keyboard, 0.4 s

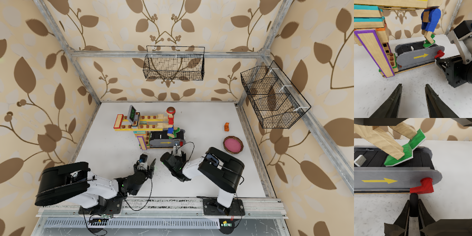R -2 817 404, 0 50 87, 100 -1 1, 16. L -148 770 328, 31 28 91, 94 1 -33, 48. Camera 867, 0 78 63, 100 0 0

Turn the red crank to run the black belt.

R> d19 r18 s2 k1 e1 l2 x16 L> x1
